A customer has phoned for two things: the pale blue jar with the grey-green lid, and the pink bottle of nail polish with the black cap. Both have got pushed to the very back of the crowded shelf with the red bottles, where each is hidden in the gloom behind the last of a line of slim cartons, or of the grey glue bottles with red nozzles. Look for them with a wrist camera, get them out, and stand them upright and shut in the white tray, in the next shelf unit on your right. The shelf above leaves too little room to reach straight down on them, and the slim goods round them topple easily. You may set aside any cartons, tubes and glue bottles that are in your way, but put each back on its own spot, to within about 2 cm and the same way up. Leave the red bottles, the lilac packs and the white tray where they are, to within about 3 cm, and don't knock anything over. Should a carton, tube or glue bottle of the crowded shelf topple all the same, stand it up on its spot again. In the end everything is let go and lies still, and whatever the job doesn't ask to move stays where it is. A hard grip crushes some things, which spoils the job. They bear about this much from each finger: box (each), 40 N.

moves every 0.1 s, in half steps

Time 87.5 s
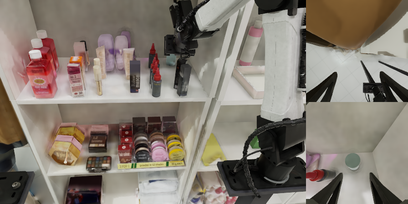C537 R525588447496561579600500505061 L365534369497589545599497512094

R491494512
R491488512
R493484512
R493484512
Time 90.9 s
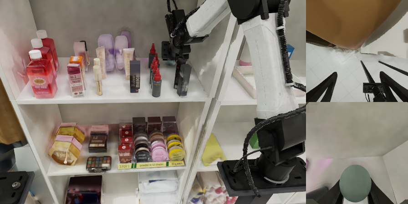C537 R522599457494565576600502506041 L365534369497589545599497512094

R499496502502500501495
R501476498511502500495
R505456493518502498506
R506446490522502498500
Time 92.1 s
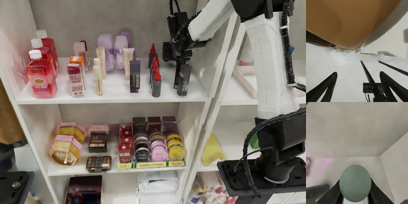C537 R523598455494559581600502506041 L365534369497589545599497512094

R502444494513504501500
R501446498512502502500
R500460500510502502500
R502480501
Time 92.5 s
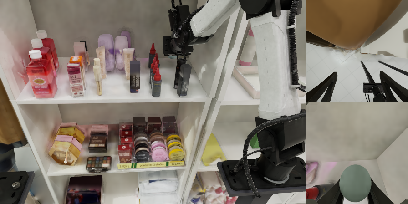C537 R523590455494554584600502505041 L365534369497589545599497512094

hold
R501512496
R501510498
R500508500
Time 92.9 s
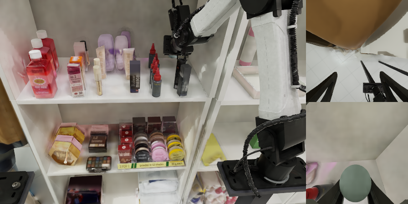C537 R523590455495554584600502505041 L365534369497589545599497512094

R498506499
R498506499
R500506500
R500506500
R498504499
R500506500
R501486485503500499500 L508498495509506505500
R505466470507502498500 L518496492517510511500
R509442454513504499500 L533496487526508510500
R512408451523506502500 L538484489536502512500
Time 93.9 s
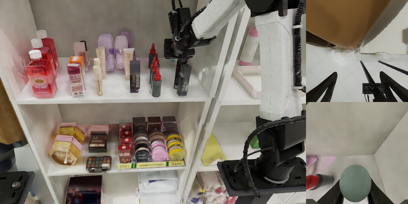C537 R524590448496555584600500505041 L369537367498588548599497510094

R512398464526506504500 L532476495537500510500
R514406458528506504500 L538484495536498507500
R516422448525506503500 L545494496535498505500
R516438436521506502500 L555504491533496502500
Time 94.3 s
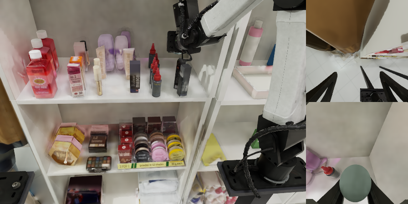C537 R525578439496545589600500504041 L377538363495581558599499511094

R516450429515504499500 L556502494532494506500
R518458425509504499500 L554502499533492508500
R522468421505504498500 L552508503531490510500
R519478445 L530502505524490509500
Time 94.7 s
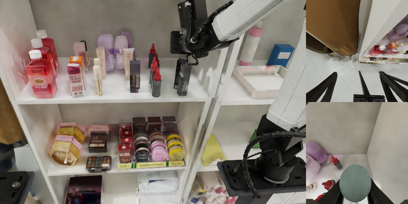C537 R527573428495541591600500505041 L387542360493574566599499512094

R521482446 L531500514524492509500
R522484442498506499500 L538504523527496508500
R524484432 L549514523525500507500
R525496424492502499500 L546506524528500506500
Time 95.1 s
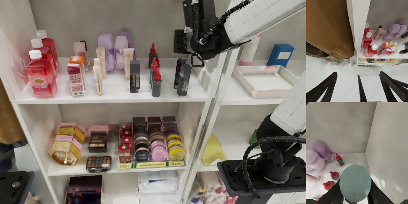C537 R528567418494537593600500506041 L399547361495568573600499507094

R529516419484502496500 L536496529529496507500
R532538410478502491500 L534496534530496505500
R530544404474496490500 L534496534531498503500
R531544403473492492500 L533494536533498504500
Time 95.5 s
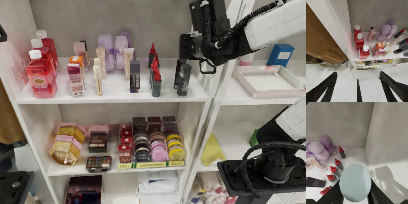C537 R530567407492540591600500509041 L408551364500563578600500501094

R532542401471490493500 L534492539533498502500
R523540429474492494500 L518482532529494503500
R525546428471490491500 L518480532528494500500
R532554422469486490500 L526482533530496499500
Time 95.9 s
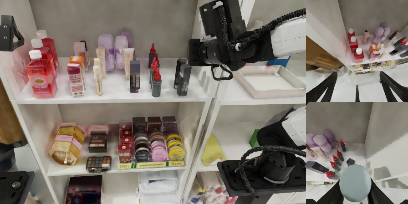C537 R534567395488546588599500514041 L416554367505556583600500495094

R534552417469484490500 L533490532529500498500
R546544425472484494500 L540504537522500498500
R554542433473484492500 L537508544518498498500
R549546446476488491500 L527504542515494499500
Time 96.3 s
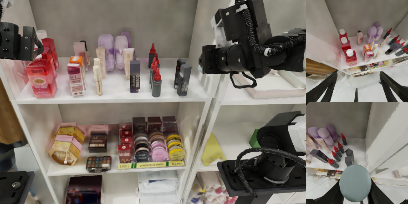C537 R541568386482549585598502520041 L425559370511554584599500487094

R554542461478490491500 L526502538516496498500
R553542469479488494500 L528496534520496497500
R567538481482494495500 L531492531523498496500
R563534486485494499500 L530492529520498497500
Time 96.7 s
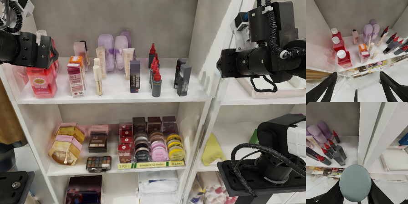C537 R551569384485551585599502516041 L431563372514553584599501483094

R555534497485492499500 L523482528521496495500
R548538508483490500500 L520472525522496493500
R545528517487488499500 L514468520522496493500
R543510527496486500500 L508470518519496495500
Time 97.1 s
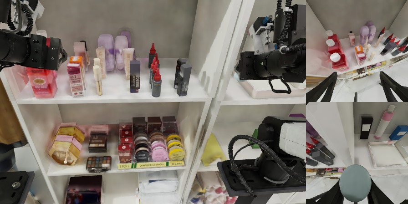C537 R566572386493555583600500508041 L436564374516551585598501480094

R527488530506484500500 L503476514515494495500
R529472541513484501500 L499478513514494497500
R534466552513486499500 L498480512512494496500
R545462560511490500500 L495482513512492496500
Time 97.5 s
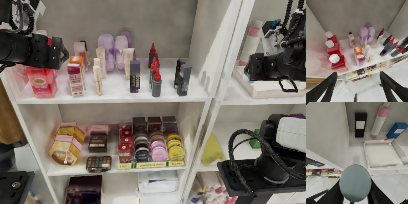C537 R576576390495559581600500507041 L437564375517549585598501480094

R551462569511490500500 L496482511512494496500
R550462575511488498500 L496482511512494496500
R543470568511486498500 L496484509510494497500
R542476570511486500500 L498486506507496498500
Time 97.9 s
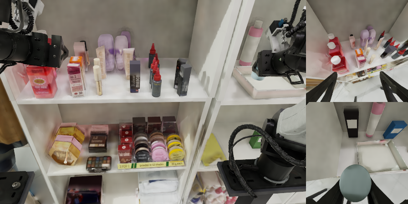C537 R585578399495562578600500506041 L436562376515546587598501482094

R545480573509484499500 L499490504
R546484571508486501500 L499496502
R547488572508486501500
R547494572507486503500
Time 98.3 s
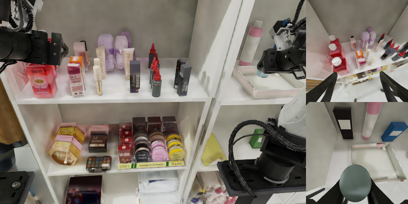C537 R594580408494564577600499509041 L436561376515544588599501483094

R544498568507486503500
R544506568507486503500
R543512568507486505500
R531504555507488505500
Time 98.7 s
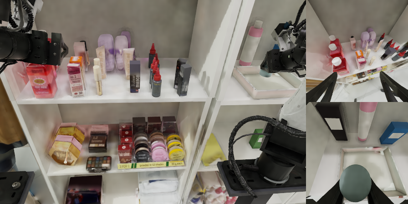C537 R601585417492565575599499512041 L436561376515544588599501483094

R527508551507488505500
R523512552507488505500
R524520554505488504500
R524526550502490505500
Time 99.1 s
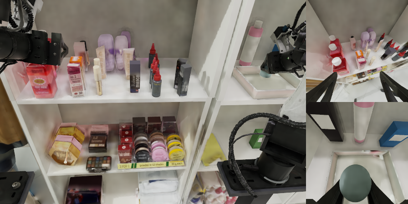C537 R606590423490566575599498514041 L436561376515544588599501483094

R520524542505490504500
R519520539505492504500
R513510528506492507500
R510508525506494507500
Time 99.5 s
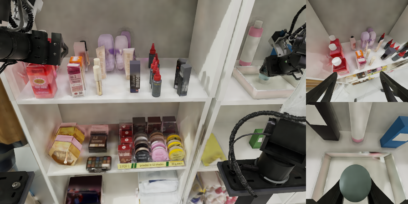C537 R608594427490567574599498516041 L436561376515544588599501483094

R508508523506494507500
R507508522505494508500
R505508519506494507500
R502502516508494507500
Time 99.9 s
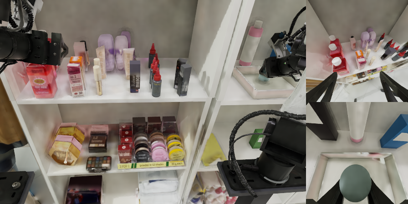C537 R609596429490566574599497516041 L436561376515544588599501483094

R500502511506494507500
R497508503503494508500
R493516497500494511500
R490522494498494512500
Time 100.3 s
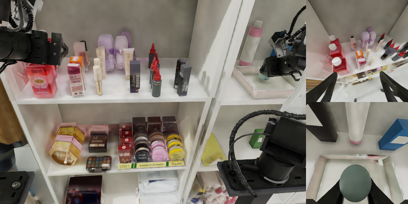C537 R609595429491565576599495516041 L436561376515544588599501483094

R487526489497494514500
R487526489497494514500
R487526489497494514500
R488524491497494514500
R488524491497494514500
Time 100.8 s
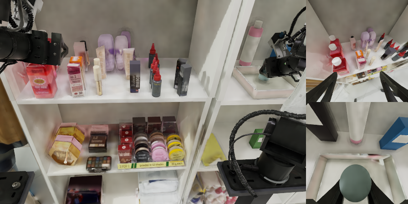C537 R609597429490565575599497516041 L436561376515544588599501483094

R488520491498496512500
R490510494499496508500
R493502497
hold
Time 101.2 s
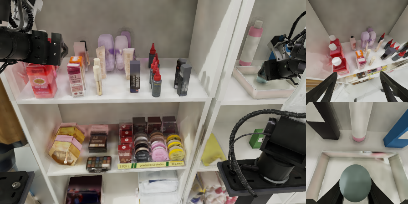C537 R608598428486565575598501518041 L436561376515544588599501483094

R500500500499500502523
R503502499498500499523
R503502499498502499514
hold
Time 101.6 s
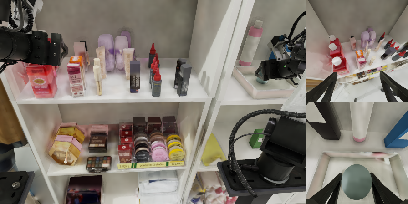C537 R607598428485564575598501519063 L436561376515545588599501483094

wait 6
R502482479498500499500
R501464460
R496452443
R489444434499502502500
R475448426497508503500
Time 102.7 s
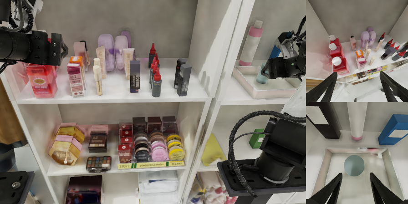C537 R610593423488565575599500516064 L436561376515545588599501483094

R461460417492516505500
R442472416489516506500
R436478420492516505500
R430484426493514506500
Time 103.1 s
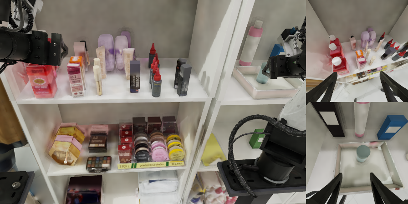C537 R603587410493565575600500509064 L436561376515545588599501483094

R440494443493510508500
R444496444493512506500
R445498438493514506500
R434502426493514506500
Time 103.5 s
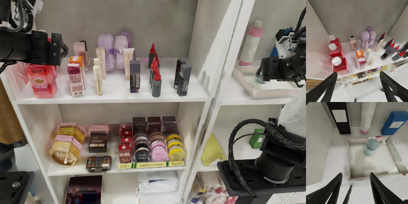C537 R594585402496566575600501505064 L436561376515545588599501483094

R435502424495514507500
R437506424495516507500
R445514432493516506500
R445514432494518504500
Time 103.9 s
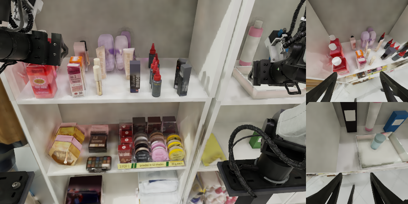C537 R583583392498564577600501502064 L436561376515545588599501483094

R445516430497520503500
R460516442495518502500
R462512453497518503500
R459506463499516502500
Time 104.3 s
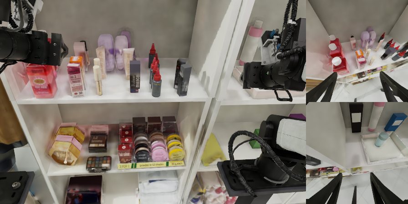C537 R573581386499561579600501500064 L436561376515545588599501483094

R438488472505510504500
R440460483513510505500
R446470494509516505500
R446480501502518505500
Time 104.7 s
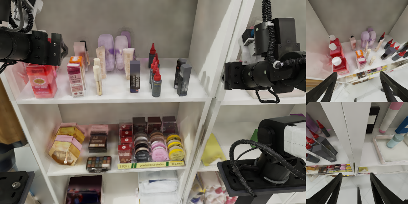C537 R558579383493559580600503507064 L436561376515545588599501483094

R470480506502520505500
R469474509504522506500
R461462513511520511500
R437456512513514511500
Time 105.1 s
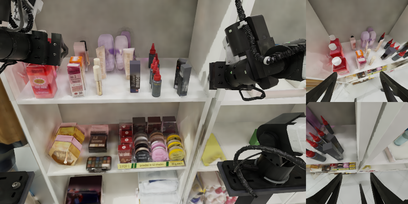C537 R549581382493563577600503507064 L436561376515545588599501483094

R434462515510514512500
R431462518510514512500
R424460520510512512500
R440460518512512513500
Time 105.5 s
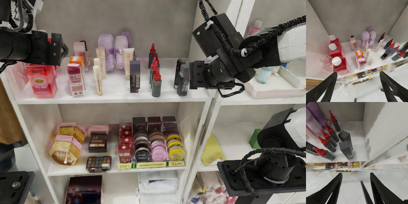C537 R538582382493566574600502508064 L436561376515545588599501483094

R438464517511512511500
R432468517510514508500
R416474513505510504500
R444474511507510505500
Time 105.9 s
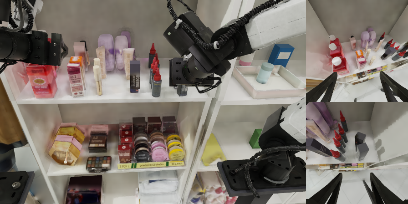C537 R525581383493568573600502508064 L436561376515545588599501483094

R449474510509512504500
R447478510508512501500
R436482510505510498500
R434486509503508499500
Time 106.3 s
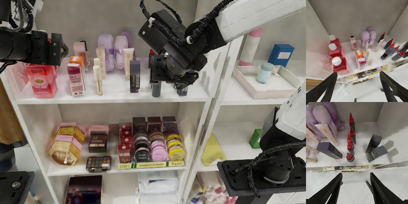C537 R511581385492568573600505506064 L436561376515545588599501483094

R435488507503508499500
R458488503503508497500
R461490502504506495500
R464490503504506495500
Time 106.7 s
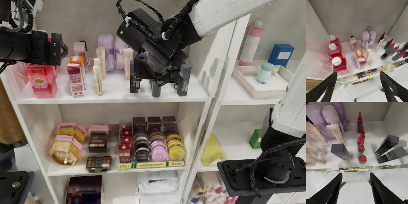C537 R501581386491568572600506506064 L436561376515545588599501483094

R473490504504506495500
R474492505504506495500
R480492507505506493500
R483490506505506493500
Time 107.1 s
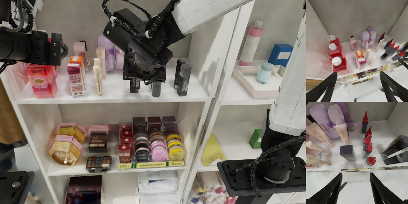C537 R494582388491569572600507505064 L436561376515545588599501483094

R484490507505506493500
R490490509505506493500
R492490510505506493500
R498492510505506491500
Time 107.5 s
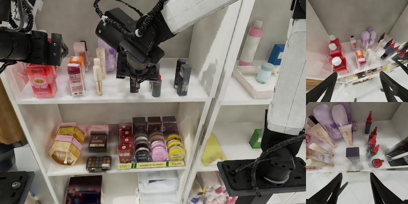C537 R490582389491569572600508505064 L436561376515545588599501483094

R504494512505506491500
R507496516505506491500
R509494514505506491500
R511494515505506491500
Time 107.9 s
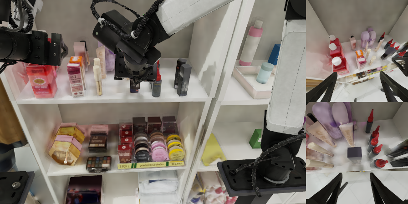C537 R489584390492569572600507505064 L436561376515545588599501483094

R514496518506506490500
R515494516506506490500
R512492513507506492500
R509486510507504492500
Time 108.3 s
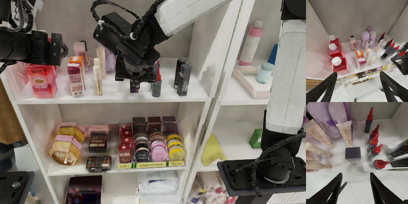C537 R490585391494570571600505504064 L436561376515545588599501483094

R509484510507504494500
R509484510507504494500
R509484510507504492500
R510488508507504492500
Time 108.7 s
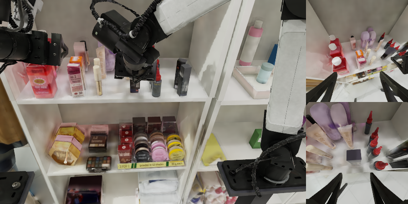C537 R490584391494569572600506503064 L436561376515545588599501483094

R511494504505502493500
R513502501500500494500
R509504499
R507504498
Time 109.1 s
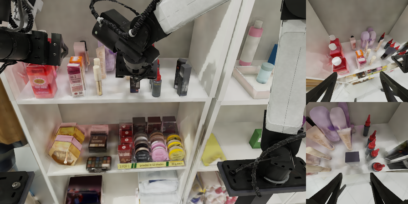C537 R491583392496567574600503502064 L436561376515545588599501483094

R503504497
R503502497
hold
hold
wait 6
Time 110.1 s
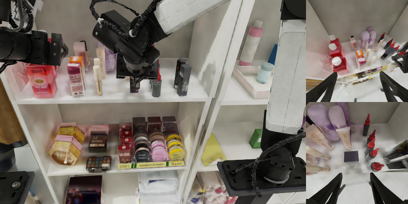C537 R491583392497568574600502502064 L436561376515545588599501483094

hold
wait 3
R480498501502500501500
R463498501503498503500
R463508518500496504500
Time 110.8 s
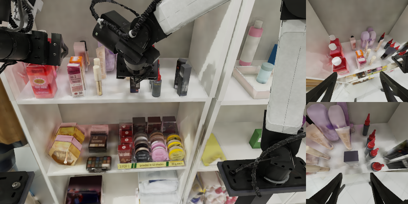C537 R491583392497568574600502502064 L436561376515545588599501483094

R467520537497498503500
R475526544
R476522551500500506500
R472516545503498508500
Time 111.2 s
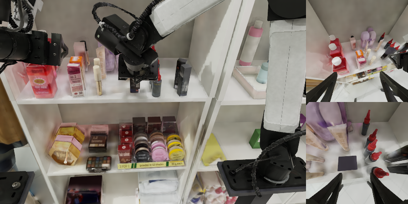C537 R492587396500569572600498501064 L436561376515545588599501483094

R465512540505498510500
R466514534505498510500
R470514533503498510500
R470508529505498510500
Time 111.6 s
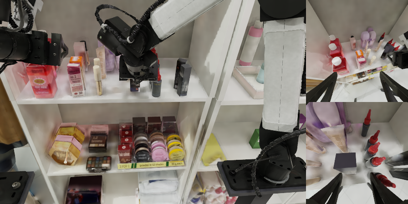C537 R492590400501569573600498501064 L436561376515545588599501483094

R469504525505498510500
R469502520503498510495
R468504516503498510495
R471504515503498510491
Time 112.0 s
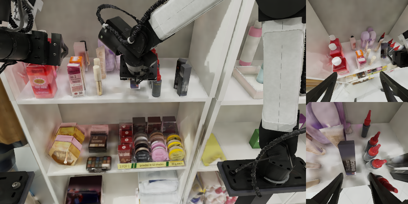C537 R492590401501568573600498500059 L436561376515545588599501483094

R469502514503498510491
R471502515503498510491
R474500512502498507491
R481496510502498507491
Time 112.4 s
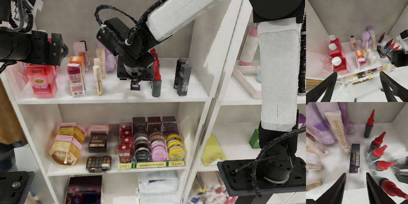C537 R490591403499568573600500501046 L436561376515545588599501483094

R488494504500500504491
R495498502499500502491
R500500500500500500491
R503504499498500499491
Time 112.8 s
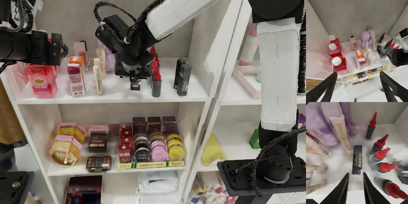C537 R488590403497567574600503501032 L436561376515545588599501483094

R503504497499500497491
R503504497499500497491
R503504497501500498491
R503504497501500498491
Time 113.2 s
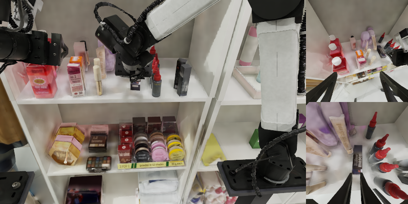C537 R488590404497567574600503501017 L436561376515545588599501483094

R503504497501500498492
R503504497501500498494
R503504499501500498495
R503502499501500498495
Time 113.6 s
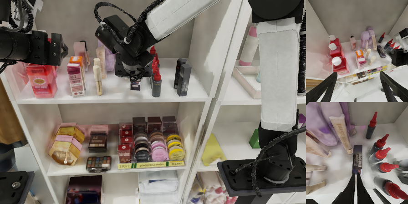C537 R488590404497567574600503501002 L436561376515545588599501483094

R503502499
R503502499
R504502500
R504502500
R503462497509500499500
R500422496517500500500
R503428497517500500500
